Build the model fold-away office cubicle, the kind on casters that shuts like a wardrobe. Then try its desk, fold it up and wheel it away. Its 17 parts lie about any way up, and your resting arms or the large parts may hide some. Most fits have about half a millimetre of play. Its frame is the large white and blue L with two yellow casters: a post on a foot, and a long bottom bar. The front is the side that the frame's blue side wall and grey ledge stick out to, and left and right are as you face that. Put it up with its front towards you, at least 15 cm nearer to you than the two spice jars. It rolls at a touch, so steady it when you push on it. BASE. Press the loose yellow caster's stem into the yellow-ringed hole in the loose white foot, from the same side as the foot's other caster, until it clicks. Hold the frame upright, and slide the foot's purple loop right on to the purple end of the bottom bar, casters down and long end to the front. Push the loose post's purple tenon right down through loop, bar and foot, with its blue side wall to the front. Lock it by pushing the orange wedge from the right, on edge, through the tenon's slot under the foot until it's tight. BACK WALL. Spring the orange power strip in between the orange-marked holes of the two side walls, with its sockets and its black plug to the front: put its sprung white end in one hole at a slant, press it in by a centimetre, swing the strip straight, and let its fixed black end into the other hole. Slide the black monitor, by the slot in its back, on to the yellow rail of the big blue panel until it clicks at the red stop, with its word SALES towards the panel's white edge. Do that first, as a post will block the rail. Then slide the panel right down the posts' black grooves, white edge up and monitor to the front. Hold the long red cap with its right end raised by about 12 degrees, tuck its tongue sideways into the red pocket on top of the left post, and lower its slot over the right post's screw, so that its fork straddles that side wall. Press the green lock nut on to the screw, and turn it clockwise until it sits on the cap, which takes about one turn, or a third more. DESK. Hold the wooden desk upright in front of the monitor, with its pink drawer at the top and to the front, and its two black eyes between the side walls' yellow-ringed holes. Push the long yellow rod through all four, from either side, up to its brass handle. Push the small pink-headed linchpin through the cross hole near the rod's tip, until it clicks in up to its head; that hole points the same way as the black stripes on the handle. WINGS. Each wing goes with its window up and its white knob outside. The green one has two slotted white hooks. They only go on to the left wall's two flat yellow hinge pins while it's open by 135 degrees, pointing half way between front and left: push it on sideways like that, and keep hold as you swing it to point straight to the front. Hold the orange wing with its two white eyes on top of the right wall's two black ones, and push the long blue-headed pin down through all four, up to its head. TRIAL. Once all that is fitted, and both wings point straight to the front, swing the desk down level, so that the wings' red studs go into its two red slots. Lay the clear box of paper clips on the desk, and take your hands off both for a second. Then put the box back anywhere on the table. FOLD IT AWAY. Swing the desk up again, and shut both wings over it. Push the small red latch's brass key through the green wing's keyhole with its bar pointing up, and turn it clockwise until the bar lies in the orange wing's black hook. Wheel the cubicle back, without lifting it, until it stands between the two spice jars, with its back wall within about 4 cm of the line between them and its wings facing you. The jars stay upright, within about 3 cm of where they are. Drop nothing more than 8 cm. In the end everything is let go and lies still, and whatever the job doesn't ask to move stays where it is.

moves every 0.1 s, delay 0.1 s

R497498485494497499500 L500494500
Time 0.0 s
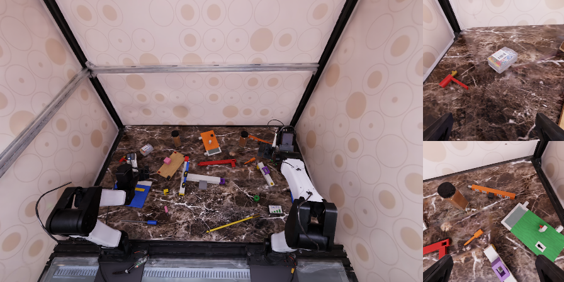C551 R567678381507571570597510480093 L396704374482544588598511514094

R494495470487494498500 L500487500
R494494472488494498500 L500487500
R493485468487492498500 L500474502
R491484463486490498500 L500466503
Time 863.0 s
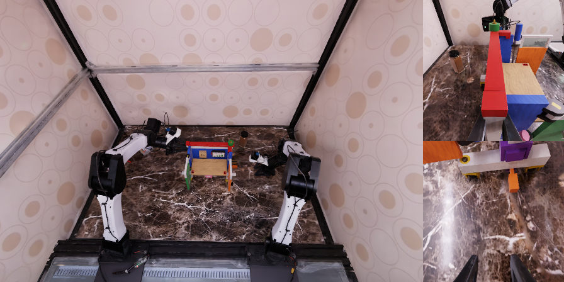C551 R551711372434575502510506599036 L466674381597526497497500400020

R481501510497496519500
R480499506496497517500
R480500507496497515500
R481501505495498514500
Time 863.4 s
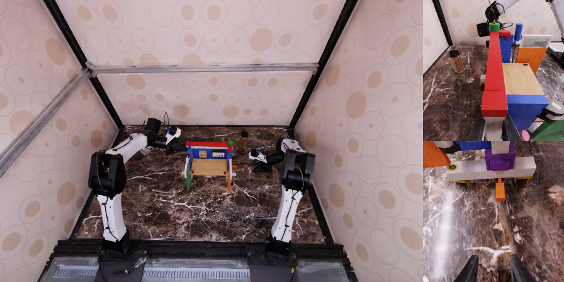C551 R548713377427569500506506600036 L466674381597526497497500400020

R483501503495498513500
R485500502495499512500
R486500501495499512500
R486500501495499512500
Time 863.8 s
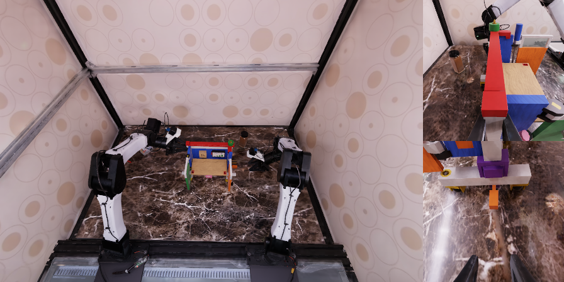C551 R546714380424565499503506600036 L466674381597526497497500400020

R487501501495499512500
R488501499494499511500
R490500497494500510500
R491498495494500509500
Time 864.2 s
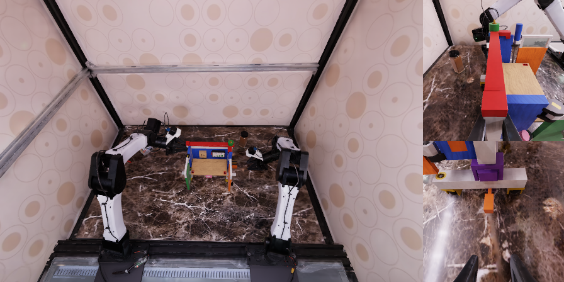C551 R544715382422563498502506600036 L466674381597526497497500400020

R492497495495501508500
R492498495495501508500
R492498495495501508500
R493499495495500507500
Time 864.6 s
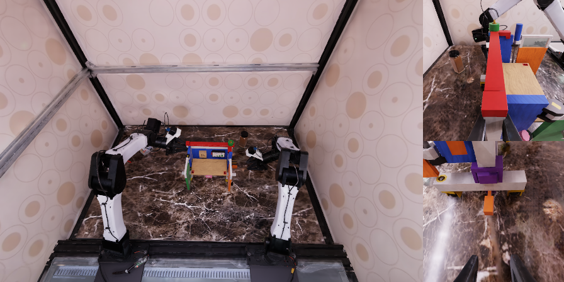C551 R543715381421561497502507600036 L466674381597526497497500400020

R495499496496500505500
R497498498498500503500
R499497499
hold
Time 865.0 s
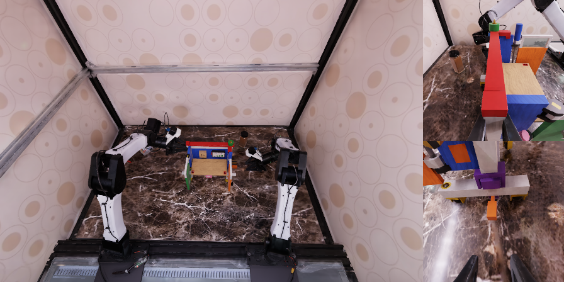C551 R542715380418556495502511599036 L466674381597526497497500400020

hold
hold
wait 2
L500500500500500500514
L500499500500500500512
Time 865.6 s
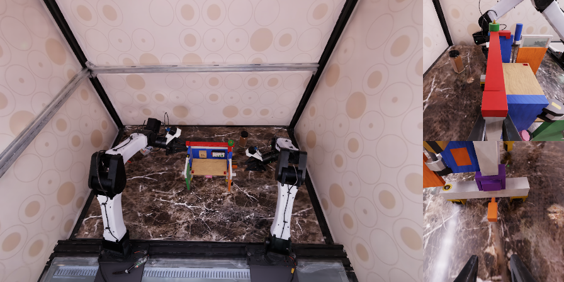C551 R542714380417556495502511599036 L466674381597526497497500400020

L500500500500500500510
L500502502
L499505503
L499505503
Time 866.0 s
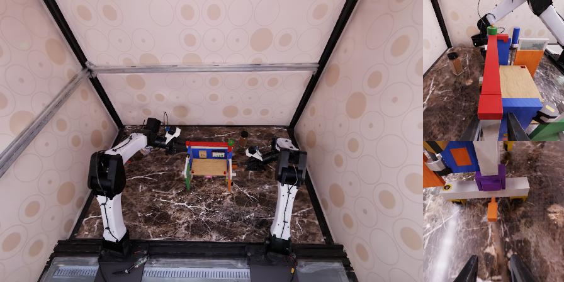C551 R542714380417556495502511599036 L466672380597524496496500400031

L499505503
L499505503
L493503503
L486501503
L475500504500498503500
L467503505499497503500
L461515508496493507500
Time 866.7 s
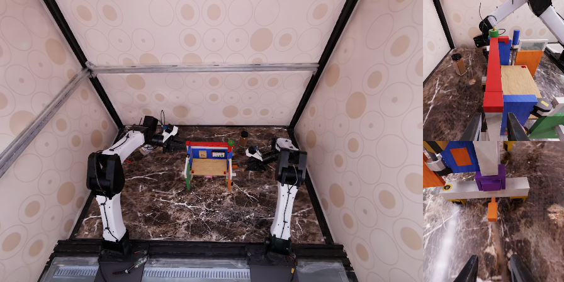C551 R542714380417556495502511599036 L461668382597525499498504400031

L460527510492490510500
L464533509491490512500
L464534511491489513500
L463535512490488514500
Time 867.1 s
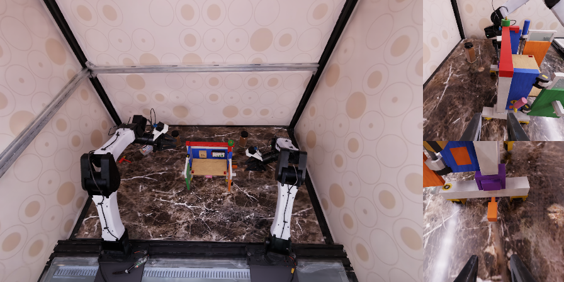C551 R542714380418557495501511599036 L449671385594534509509500400031

L464534512490488513500
L462535512490487514500
L460536513489486514500
L462535512489486513500
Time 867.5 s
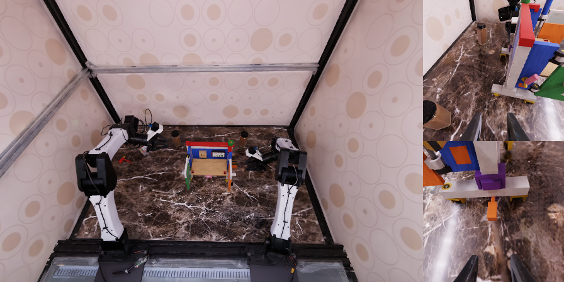C551 R542715380418557495501511599036 L437677389587545518522498402031

L461535512489485513500
L459536513489485514500
L462535513490486513500
L460536514490486513500
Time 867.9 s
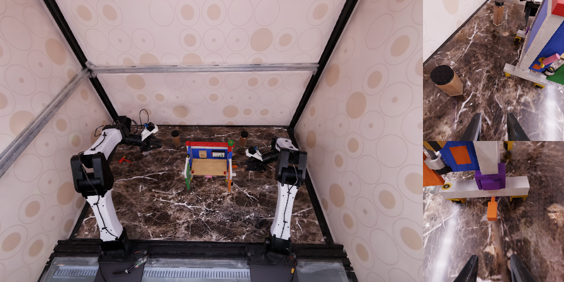C551 R542715380418557495501511599036 L426682392578557526536494407031

L458535516490485513500
L460532516492486513500
L458531516492485513500
L456531516492484514500
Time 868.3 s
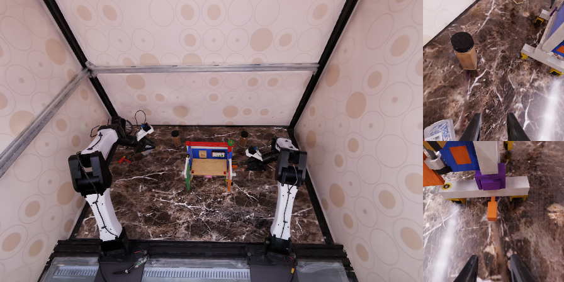C551 R542715380418557495501511599036 L415689396567567532549493413031

L458530516492485513500
L456531516492485514500
L458531515493485513500
L460530513493486512500
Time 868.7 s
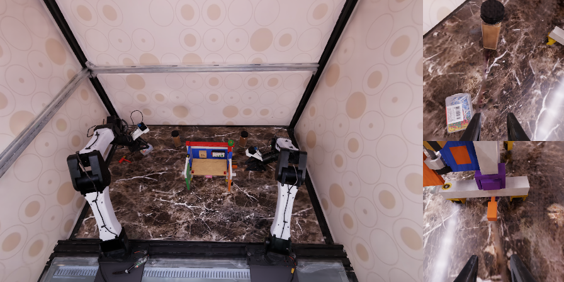C551 R542715380418557495501511599036 L403694400553577536561495421031

L469526509494489509500
L474525510495491508500
L479524510496492507500
L482525511496493506500
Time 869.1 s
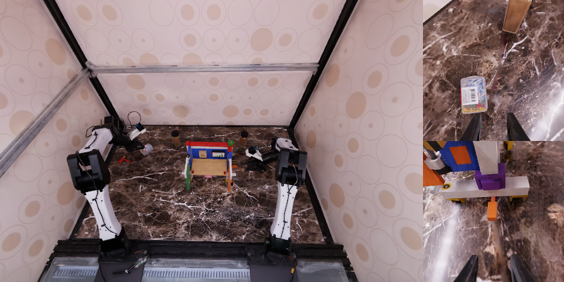C551 R542715380418557495501511599036 L397698402544582537568497427031

L483524510497494506500
L484522509497494505500
L485520508497495504500
L486519508498495504500
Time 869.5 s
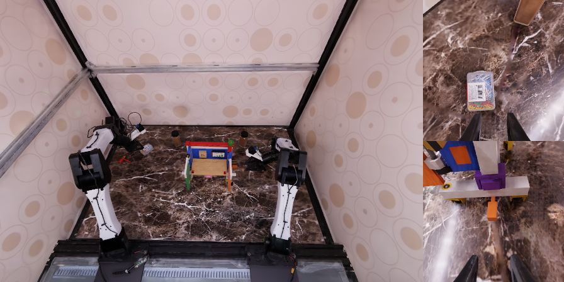C551 R542715380418557495501511599036 L394701403539584537571498429031

L486520508498495504500
L487520506497495504500
L489519505497496503500
L490517505498497502500
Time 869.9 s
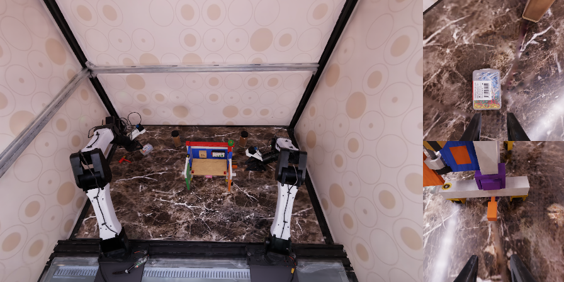C551 R542715380418557495501511599036 L392703405536585537573499431031

L492514504498498502500
L492513504
L492514504
L493515502498498501500
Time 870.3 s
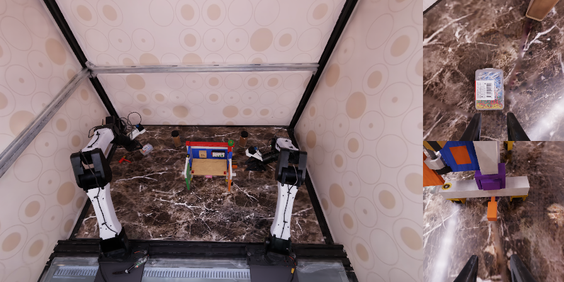C551 R542715380418557495501511599036 L392703406535586538573500432031

L494514500
L496508501
L499503501
hold
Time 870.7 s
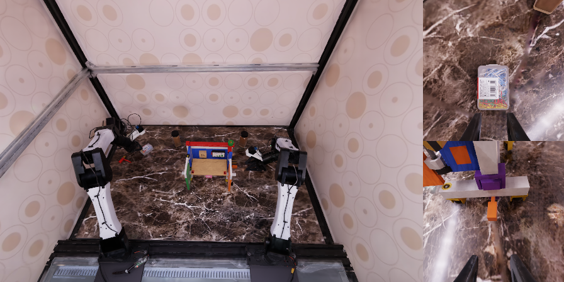C551 R542715380418557495501511599036 L390706406534586537574500433031

L501502499
L501502499
L501502498
L502502498
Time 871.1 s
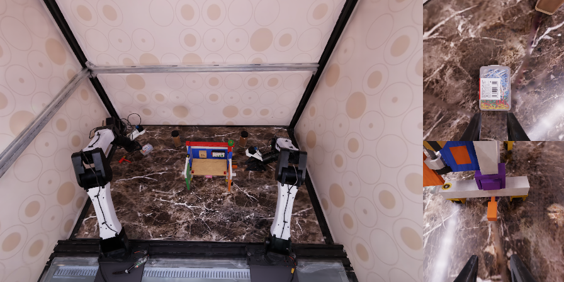C551 R542715380418557495501511599036 L390706406534586538574500433031

L502502498
L501501499
hold
hold
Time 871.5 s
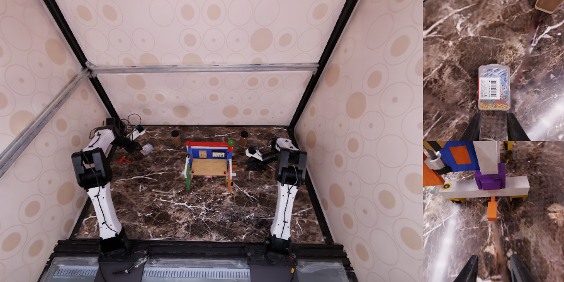C551 R542715380418557495501511599036 L390706406534586537574500433031

L505511504500500499536
L508519508500500499536
L508522509500500499519
L509521510
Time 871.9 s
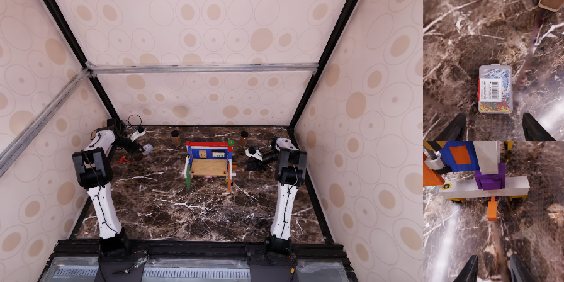C551 R542715380418557495501511599036 L390711407534587537575499434066

L511515510
L510511511
L509509510
L507508508
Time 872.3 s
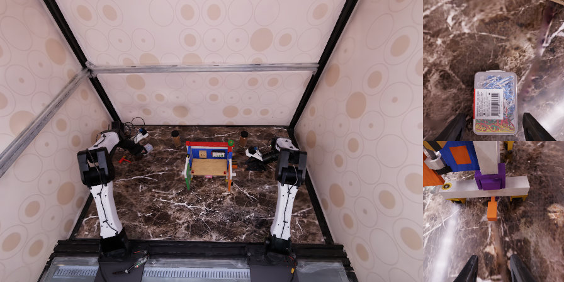C551 R542715380418557495501511599036 L392716409535586537575498434066

L506507507
L506505507
L506505507
L507506507
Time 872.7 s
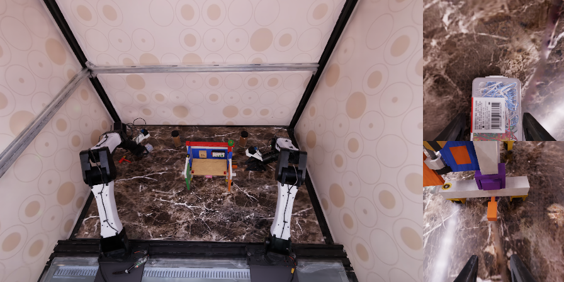C551 R542715380418557495501511599036 L393718410535586537575498434066

L506505506
L504502505
L503499504
L503499504
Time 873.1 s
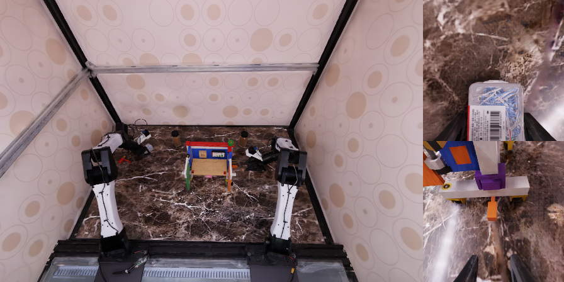C551 R542715380418557495501511599036 L394720410535586537575498434066

L503499503
L503499503
L503499503
L502499502
